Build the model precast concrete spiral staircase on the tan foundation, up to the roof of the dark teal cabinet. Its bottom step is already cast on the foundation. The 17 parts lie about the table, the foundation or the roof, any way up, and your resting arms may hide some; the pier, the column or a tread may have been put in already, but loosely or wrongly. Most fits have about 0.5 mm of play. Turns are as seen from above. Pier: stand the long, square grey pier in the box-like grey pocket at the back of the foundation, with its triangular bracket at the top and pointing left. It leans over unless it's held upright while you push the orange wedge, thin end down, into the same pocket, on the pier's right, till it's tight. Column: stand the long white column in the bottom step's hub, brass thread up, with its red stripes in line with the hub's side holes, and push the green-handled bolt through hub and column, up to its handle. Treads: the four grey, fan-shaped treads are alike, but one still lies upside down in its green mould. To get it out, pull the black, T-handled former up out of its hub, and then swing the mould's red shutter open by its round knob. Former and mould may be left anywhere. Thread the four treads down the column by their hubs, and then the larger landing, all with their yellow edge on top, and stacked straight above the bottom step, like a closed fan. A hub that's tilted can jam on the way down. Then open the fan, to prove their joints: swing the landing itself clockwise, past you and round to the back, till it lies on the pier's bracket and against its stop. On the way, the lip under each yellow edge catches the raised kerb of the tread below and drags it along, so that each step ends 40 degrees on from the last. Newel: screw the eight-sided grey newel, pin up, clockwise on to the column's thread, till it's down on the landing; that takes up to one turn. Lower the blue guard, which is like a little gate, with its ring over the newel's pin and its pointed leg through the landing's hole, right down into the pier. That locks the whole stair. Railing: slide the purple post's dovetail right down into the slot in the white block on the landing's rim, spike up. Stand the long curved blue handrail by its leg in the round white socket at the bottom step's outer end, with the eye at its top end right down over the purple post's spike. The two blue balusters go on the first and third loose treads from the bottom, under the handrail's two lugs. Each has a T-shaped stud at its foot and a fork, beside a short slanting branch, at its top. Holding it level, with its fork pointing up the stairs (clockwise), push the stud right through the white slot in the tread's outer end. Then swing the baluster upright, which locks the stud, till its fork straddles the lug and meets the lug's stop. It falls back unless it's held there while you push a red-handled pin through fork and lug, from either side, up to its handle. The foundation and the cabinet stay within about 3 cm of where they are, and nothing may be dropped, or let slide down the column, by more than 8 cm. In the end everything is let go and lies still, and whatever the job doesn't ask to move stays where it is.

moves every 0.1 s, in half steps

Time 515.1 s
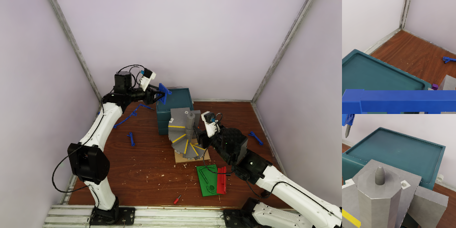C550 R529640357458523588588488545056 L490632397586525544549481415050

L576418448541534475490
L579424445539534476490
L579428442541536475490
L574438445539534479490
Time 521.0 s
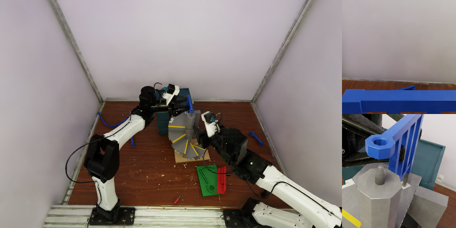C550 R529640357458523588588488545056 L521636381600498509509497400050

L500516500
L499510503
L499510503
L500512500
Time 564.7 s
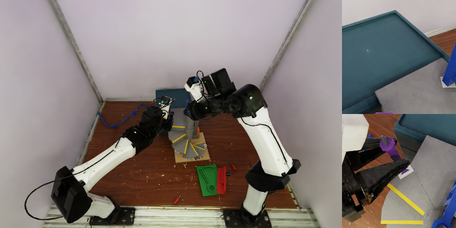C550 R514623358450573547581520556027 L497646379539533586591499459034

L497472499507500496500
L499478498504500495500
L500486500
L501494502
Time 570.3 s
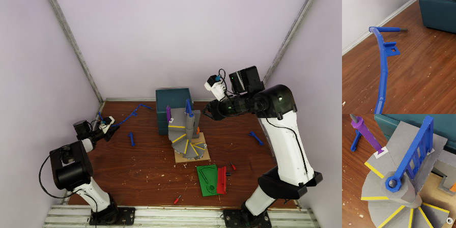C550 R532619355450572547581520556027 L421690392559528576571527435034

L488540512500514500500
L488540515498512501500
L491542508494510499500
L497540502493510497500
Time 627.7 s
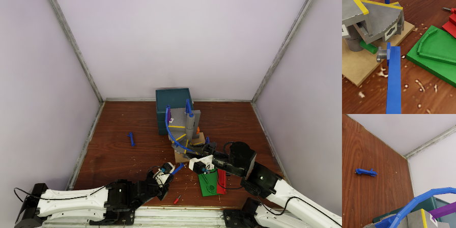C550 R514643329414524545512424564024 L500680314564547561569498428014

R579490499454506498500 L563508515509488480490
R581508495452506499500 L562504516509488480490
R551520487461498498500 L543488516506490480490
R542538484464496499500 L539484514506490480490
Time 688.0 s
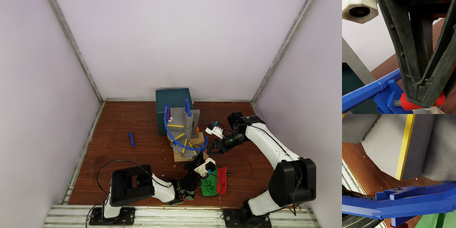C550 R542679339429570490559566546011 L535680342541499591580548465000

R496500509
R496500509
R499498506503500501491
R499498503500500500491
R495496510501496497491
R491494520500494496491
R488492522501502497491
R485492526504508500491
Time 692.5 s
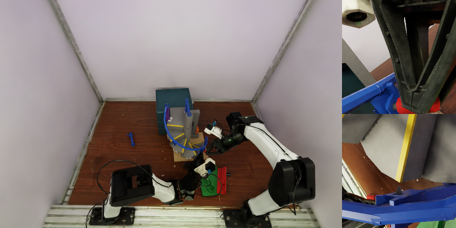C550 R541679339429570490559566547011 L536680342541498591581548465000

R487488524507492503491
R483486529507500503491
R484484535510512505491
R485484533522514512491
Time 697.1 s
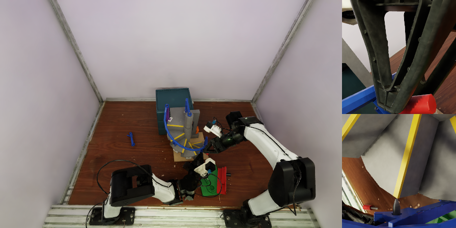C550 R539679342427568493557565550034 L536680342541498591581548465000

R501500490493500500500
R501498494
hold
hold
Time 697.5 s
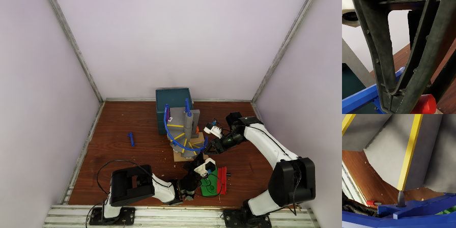C550 R540679340427568491557566549034 L536680342541498591581548465000

R499498503
R499500506
R499500506
R499500506
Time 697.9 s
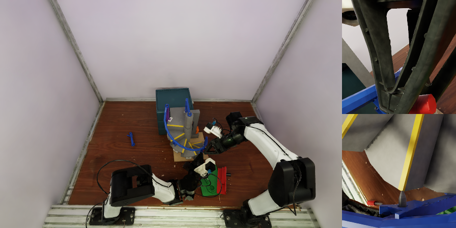C550 R539679341427568491556566549034 L536680342541498591581548465000

R499502503
hold
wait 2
R512492497499498498500 L489502479500498500500
R523482491497498499500 L477502455499496498500
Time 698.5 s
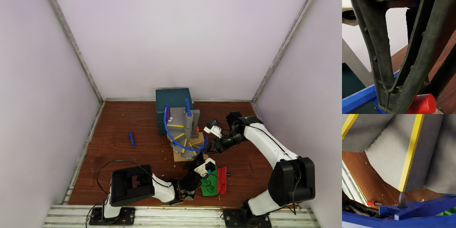C550 R540678341427568491556566549034 L535681341541499591580548465000

R531470490 L457510442496492500536
R540466489 L448504434492492498536
R540464489 L434490442486488492524
R540464489496496500500 L423484456482484490500
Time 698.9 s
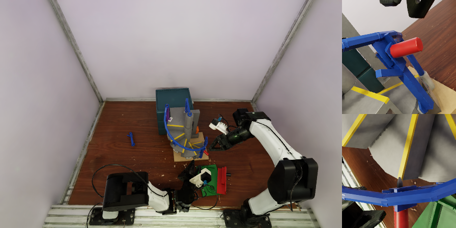C550 R545673343427568493557566549034 L528684331539504592580549464035

R533470492497496499500 L425486466480484491500
R526476493 L429496473482484494500
R515486491 L437504478483486499500
R509496488 L441506480484486501500
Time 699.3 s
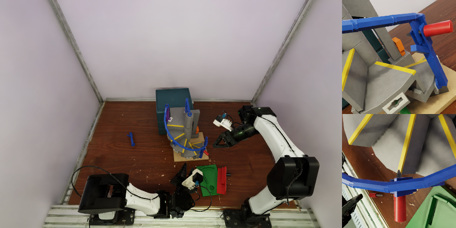C550 R549669344427568493556566550034 L519682327533511594584542466035

R505500485 L443504483485488502500
R506500487 L444502485487488501500
R504500488 L445498487487488501500
R505500490 L448496488487488498500
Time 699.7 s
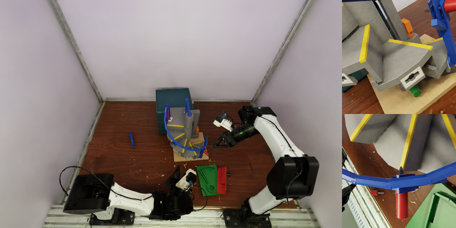C550 R549669343427568492556566550034 L511683325528519594585540466035

R505502492 L449488489486488497500
R504502495 L452482490485488495500
R503502498 L448480492485488495500
L446480493483488496500
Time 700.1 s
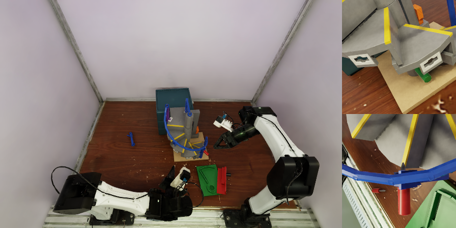C550 R549669342427567491555567549034 L505682324523525594588535469035

L440482497480486498500
L434482500477486500500
L424478507470482497500
L415476510464480499500
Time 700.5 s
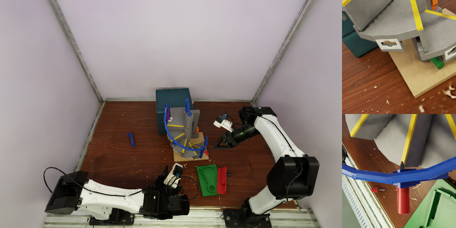C550 R550669342427568491556567549034 L497679324518536592591529471035

L410472522457478496500
L407468529453478496500
L413470537450480495500
L421472539450484495500
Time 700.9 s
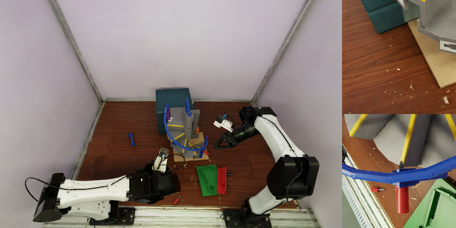C550 R550669342427568491556567549034 L484674331507554584597516481035

L445484522462492500500
L453488522463496501500
L455490530462498500500
L459484532467496497500
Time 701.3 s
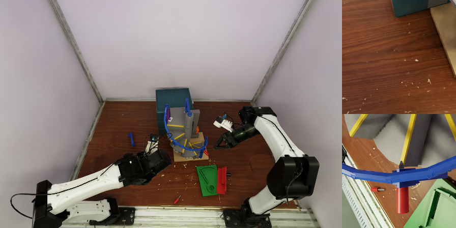C550 R550669342427568491556567549034 L475671338501568573599510490035

L461486536469496496500
L465494538465498496500
L466496537467496497500
L464498541468494494500
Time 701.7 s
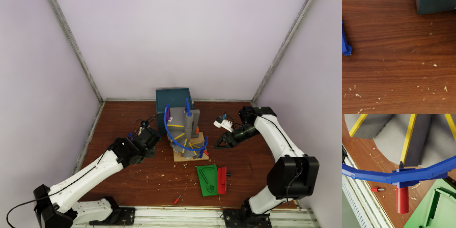C550 R550669342427568491556567549034 L467670347497579561600505499035

L466502540468496494500
L469502538468496494500
L463510544468494494500
L465516543468494494500
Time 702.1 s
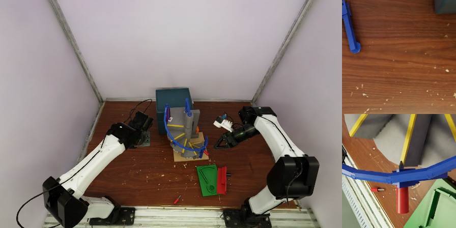C550 R550669342427568491556567549034 L461672356495588548600501507035

L464516541470494493500
L464524541471492492500
L463530539471492492500
L461534540471490492500
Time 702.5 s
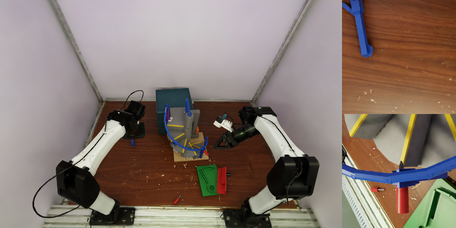C550 R550669342427568491556567549034 L453678366495594534599500517035

L461542540472492493500
L464546536474492492500
L464548534474492492500
L474534523481496493500
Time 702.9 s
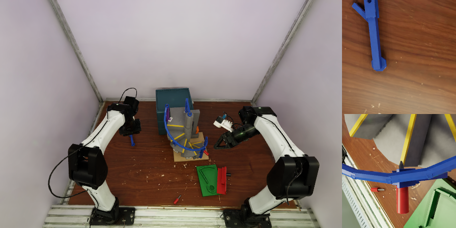C550 R550669342427568491556567549034 L446687373495598520597500526035

L477530516485496495500
L482526509488498496500
L482524513488498496500
L482524513489498497500
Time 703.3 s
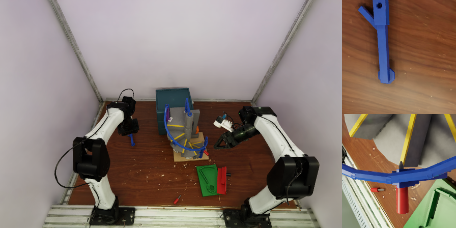C550 R550669342427568491556566549034 L443693376496599513595500530035

L486520508489500497500
L492510502492502498500
L494504501494502499500
L492504502494500499500
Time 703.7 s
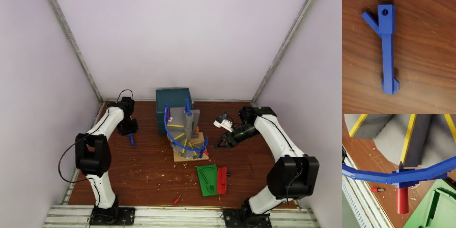C550 R550669342427568491556566549034 L441696378497599510595500531035

L492506502
L490508504494500499500
L491510501494500499500
L494506501
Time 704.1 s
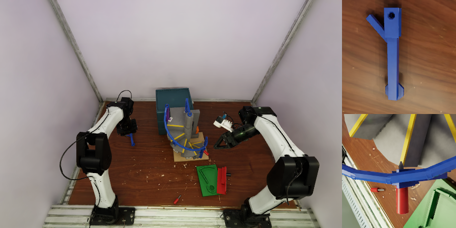C550 R550669342427568491556566549034 L439699378497600508594501533035

hold
L499496498
L500494500
L500494500
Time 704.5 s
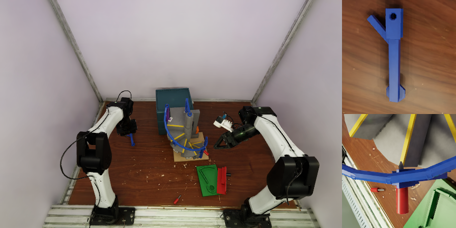C550 R550669342427568491556566549034 L439699378497600508594500533035

L500494500
hold
L500500496
L499502494
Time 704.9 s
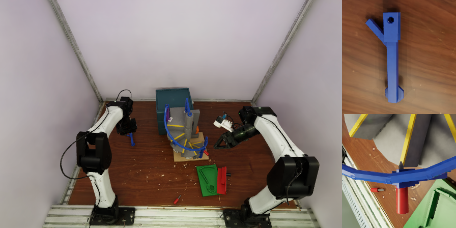C550 R550669342427568491556566549034 L439698379497600508595500532035

L499502494
hold
hold
hold
L496518512498500497500
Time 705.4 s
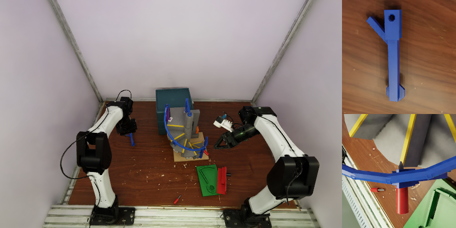C550 R550669342427568491556566549034 L439698378497600507595500532035

L492538526
L489558535497498495500
L491564539
L496546535502498496500
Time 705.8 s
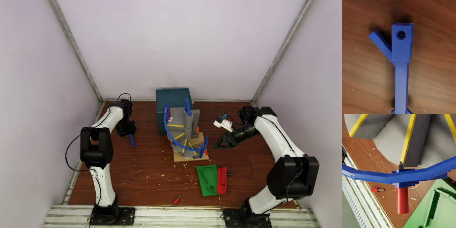C550 R550669342427568491556566549034 L437708381498600502594501533035

L500536531507500496500
L502530522508500498500
L502530518509500499500
L501530509
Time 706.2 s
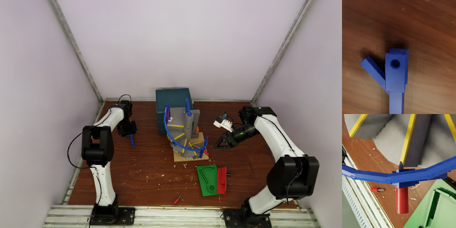C550 R550669342427568491556566549034 L437712384499600505594499533035

L500532504
L501530502500500500500
L501530502
L502526499
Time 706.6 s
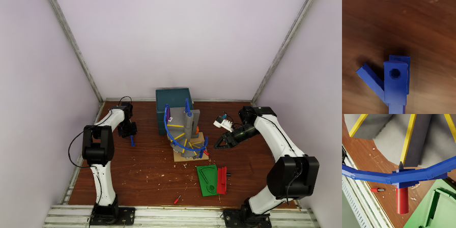C550 R550669342427568491556566549034 L437714384499600504594499533035

L502526496
L501526494497500499500
L501528494
L501524494
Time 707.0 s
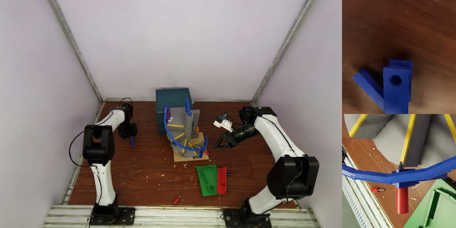C550 R550669342427568491556566549034 L437717383500600503594499533035

L501520494
L501514497
L501512497
L501512497
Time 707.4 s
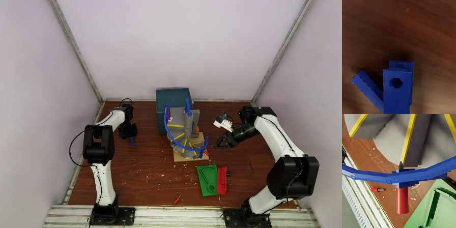C550 R550669342427568491556566549034 L437717383500600503594499533035

L501512497
L501510497
L500506500
hold
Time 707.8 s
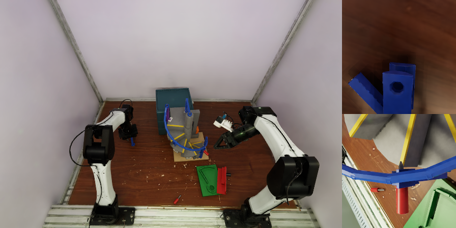C550 R550669342427568491556566549034 L437719383500600503594499533035

hold
hold
hold
hold
L500500500498500501464
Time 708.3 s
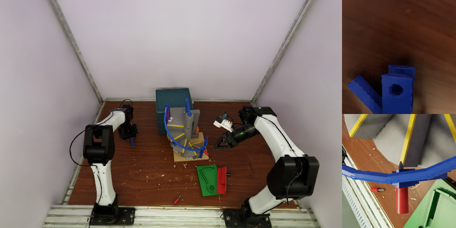C550 R550669342427568491556566549034 L437719383500600503594499533026

L500500500498500501464
L500500500500500500484
L501498502500500500490
L500498500500500500490
L500498500500500500490
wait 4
R493486485510508496500 L503476498
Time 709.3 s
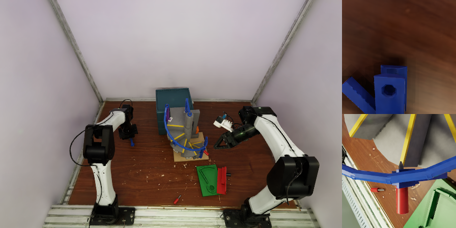C550 R550669342427568491556566549034 L437719383500600503594499533010

R488472470517516494500 L505454497501498497490
R479456450530524491500 L521440499512494488490
R474446439538530489500 L535432500522488479490
R467456450542532488500 L551430487533484470490
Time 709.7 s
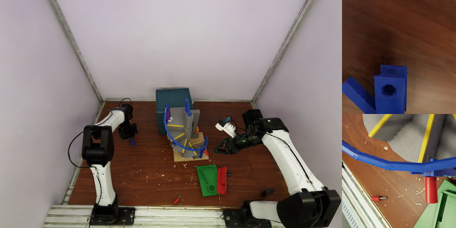C550 R546661333429570509563556554034 L439715382505600505593494536010

R467470469541536491500 L562426483542480465490
R459488490541540491500 L567430483546478460490
R455496507544544492500 L572432487548478456490
R452502520544542494500 L575436489548478456490
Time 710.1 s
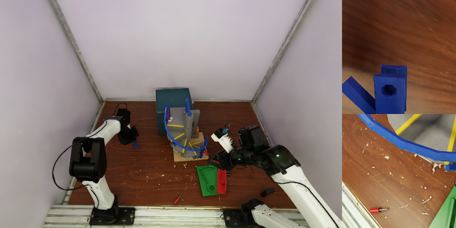C550 R537660323435570528570542559034 L446709374519596520586474543010

R455502537544544499500 L574434490550476455490
R453506553542544503500 L572430491550476455490
R449506555543542504500 L570426492552476454490
R439506554543540509500 L569424493552476454490
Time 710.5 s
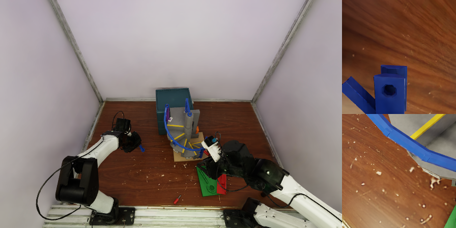C550 R528666322441568543576530558034 L455704367532586539574451547010

R434506552544538511500 L567424491552476454490
R432514549539534509500 L564422494551474452490
R432516546537532510500 L561420493551474452490
R452498541529526513500 L544426506542478462490
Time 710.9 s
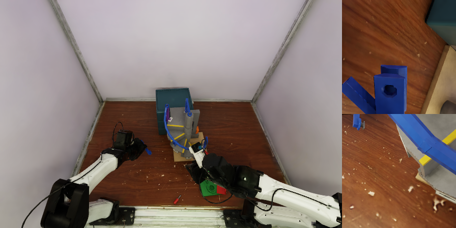C550 R517675324447564555581519555034 L465699361542572556559432544010

R465496531523520511500 L541424505544476464490
R474496523520514509500 L540422501546474460490
R481498514516512507500 L546420483550472455490
R488498512510510505500 L545412482552470451490
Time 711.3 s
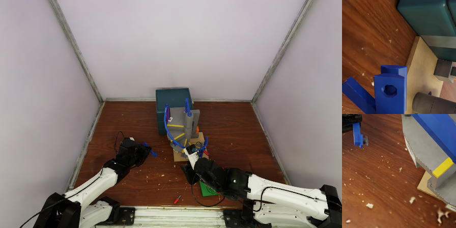C550 R513677326449562560583516554034 L472695356546557568545419538010

R497488514510510508500 L543402485555466448490
R499482514511508510500 L541398487555464445490
R498482513510508508500 L536402485551466445490
R498484513510508508500 L528402485549466446490
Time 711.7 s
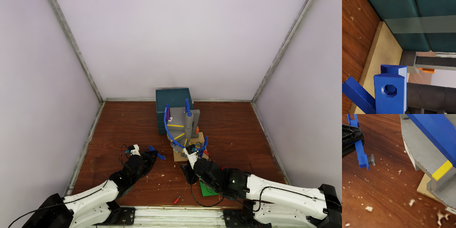C550 R513677327450560562584516552034 L481690349547537580529408526010

R499486510509506506500 L520406487543468448490
R499490506506504506500 L515414486540472450490
R501494502 L509418488535474453490
R500494500 L508422486533478454490
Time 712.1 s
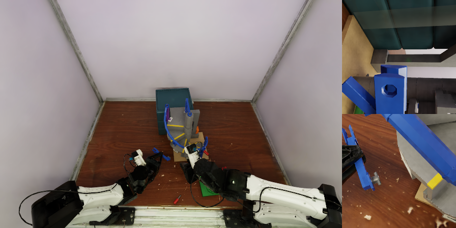C550 R513676328450557565585517551034 L487685346544520587516402515010

L509428488529482459490
L508436486525484461490
L507444493521488466490
L506450499517492471490
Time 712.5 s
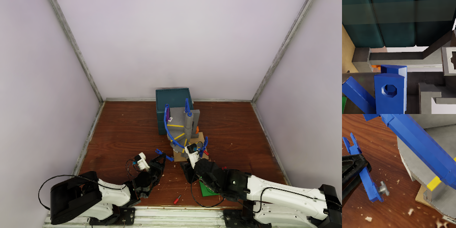C550 R512675328449556565584517551034 L491683344541511590508401508010

L501452502515494474490
L502454503512496478490
L506458506512496481490
L508464509509498485490
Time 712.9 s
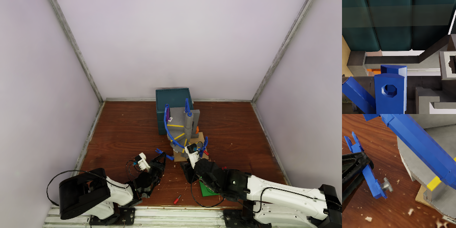C550 R512675328449556565584517551034 L491683345540508591505400507010

L509466511509498488490
L505464509509498485490
L503464505509500485490
L502464503509500485490
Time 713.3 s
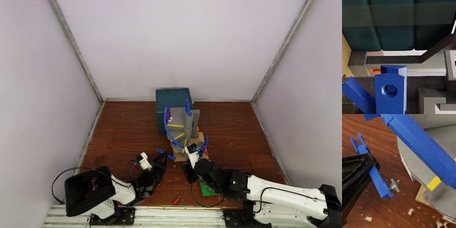C550 R512675328449556565584517551034 L492684346539508592505400507010

L501460502509500485490
L500460500509500485490
L500462500509500488490
L500464500509500488490
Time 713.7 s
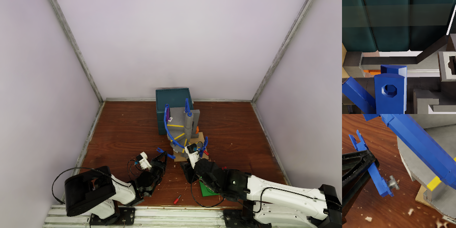C550 R512675328449556565584517551034 L492682346539506592503400505010

L500470500505500490490
L500478500505500492490
L500488500
hold
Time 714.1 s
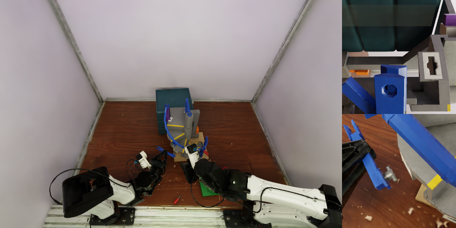C550 R513675328449557565584517551034 L492678346539501592498400502010

L500504500
L500506500
L500506500
L500506500
L500506500
L500506500
L500504500
L500506500
L500504500
L500504500
hold
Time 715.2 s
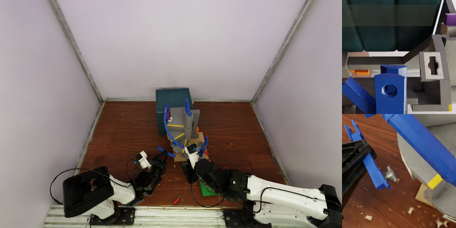C550 R513675328449557565584517551034 L492679346539502592499400502010

hold
L505514504493508507490
L511524507487514513490
L514526508483518515490
L513504513485518507490
